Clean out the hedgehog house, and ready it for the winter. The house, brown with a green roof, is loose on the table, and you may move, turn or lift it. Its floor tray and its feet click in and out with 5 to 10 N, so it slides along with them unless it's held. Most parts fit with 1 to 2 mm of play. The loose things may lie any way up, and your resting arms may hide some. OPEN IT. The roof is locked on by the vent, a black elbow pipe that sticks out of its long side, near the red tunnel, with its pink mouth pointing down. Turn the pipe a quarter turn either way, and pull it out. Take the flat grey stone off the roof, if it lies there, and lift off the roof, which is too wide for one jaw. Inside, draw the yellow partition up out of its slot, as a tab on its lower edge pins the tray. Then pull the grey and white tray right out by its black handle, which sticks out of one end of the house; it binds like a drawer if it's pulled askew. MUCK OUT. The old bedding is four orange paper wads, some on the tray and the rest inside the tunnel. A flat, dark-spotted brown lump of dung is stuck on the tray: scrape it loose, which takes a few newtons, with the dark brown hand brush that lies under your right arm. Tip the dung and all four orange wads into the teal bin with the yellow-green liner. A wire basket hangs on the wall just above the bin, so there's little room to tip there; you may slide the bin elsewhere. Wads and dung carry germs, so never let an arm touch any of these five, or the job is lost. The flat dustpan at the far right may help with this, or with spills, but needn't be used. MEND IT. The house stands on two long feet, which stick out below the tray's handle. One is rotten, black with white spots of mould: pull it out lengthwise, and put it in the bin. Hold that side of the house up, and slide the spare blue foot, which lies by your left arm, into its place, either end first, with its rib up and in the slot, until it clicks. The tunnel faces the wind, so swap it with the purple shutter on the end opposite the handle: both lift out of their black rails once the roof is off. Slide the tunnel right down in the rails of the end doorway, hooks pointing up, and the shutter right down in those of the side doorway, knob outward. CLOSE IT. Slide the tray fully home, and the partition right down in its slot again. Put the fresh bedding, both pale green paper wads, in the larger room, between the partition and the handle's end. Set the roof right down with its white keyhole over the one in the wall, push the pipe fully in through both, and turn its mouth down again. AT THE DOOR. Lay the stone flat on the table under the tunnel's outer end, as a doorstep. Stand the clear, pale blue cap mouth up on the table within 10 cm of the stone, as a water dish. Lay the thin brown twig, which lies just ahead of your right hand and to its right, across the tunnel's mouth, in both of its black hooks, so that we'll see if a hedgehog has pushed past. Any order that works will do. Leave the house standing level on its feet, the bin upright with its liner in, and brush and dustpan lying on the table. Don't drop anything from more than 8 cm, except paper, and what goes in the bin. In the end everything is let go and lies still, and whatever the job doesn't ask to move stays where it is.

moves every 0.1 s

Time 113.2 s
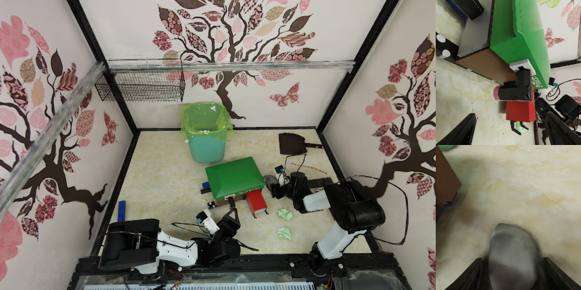C549 R567720373464561570590502544068 L511700326533531589546412513079

R507449505499494496500 L502496501
R507441515502492496500 L502496501
R507435519503487495500 L501497501
R504437514500481494500
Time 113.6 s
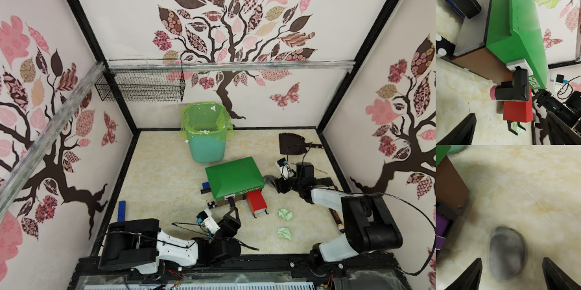C549 R570708374462568563586501551068 L511699326534531589545412514079

R501450509501483495500
R489450504502483496500
R477452498502482497500
R472445501503482498500
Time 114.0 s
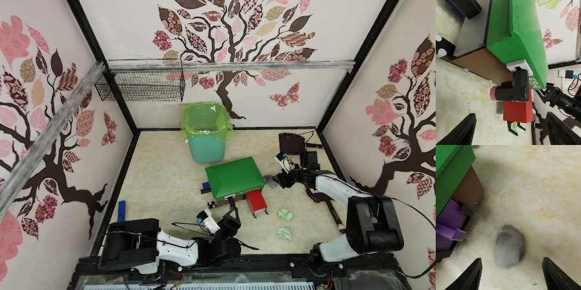C549 R568700374456575550576502565068 L511699327534531589545412514079

R465442504506483499460
R462448502505485499460
R458455499504486499460
R467462502504490499471
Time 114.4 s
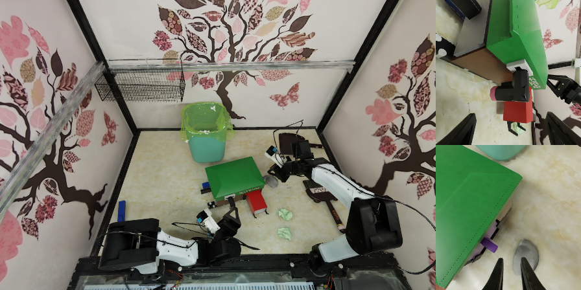C549 R558691372450576541565502576021 L511699327534531589545412514079

R467466505505492499480
R466467505505492498500
R459465506505491498500
R467465509507494499500
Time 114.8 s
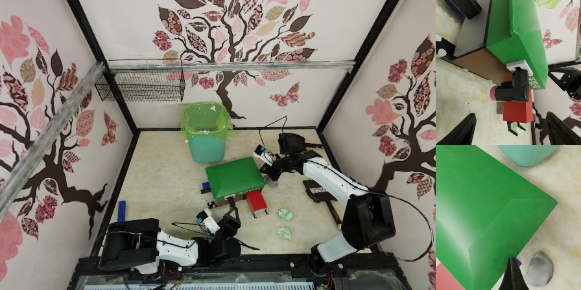C549 R545686369448580530554504584000 L511699327534531589545412514079

R468467509507493499500
R466470507506492498500
R457469506506490498500
R465471507507492499500
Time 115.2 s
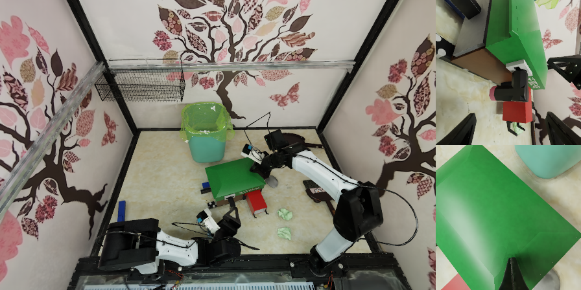C549 R533684368448582521544505589000 L511699327534531589545412514079

R466476505506492499500
R466481505506491499500
R470481507507492500500
R480487506506495501500
